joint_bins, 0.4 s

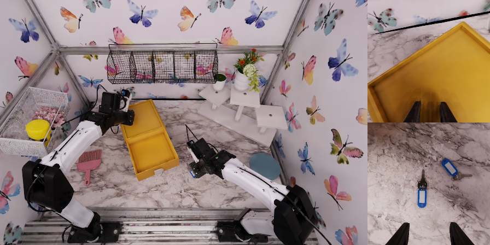R joints 40 74 51 -42 8 4, 244 -133 121, 40 17 -90, 52 -85 7, 47. L joints -16 95 84 -33 -1 -1, 451 188 237, 70 -17 -69, -24 -97 -1, 21. Camera -117 -62 893, 62 0 -78, 0 -100 0

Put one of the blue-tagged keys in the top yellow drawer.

127 143 111 159 127 127 136 128 128 128 128 128 127 59
